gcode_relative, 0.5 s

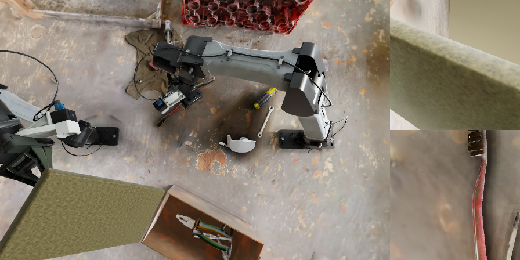R 116 57 84, -24 22 -95, 75 66 -4, 47. L -130 265 376, -72 -69 -6, -4 -4 100, 0. Camera -82 -3 715, 16 2 -99, 2 -100 -2

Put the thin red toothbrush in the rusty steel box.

T1 G91 G1 X13.7 Y4.6 Z-6.2 A0.3 B0.1 C1.7 S47.4
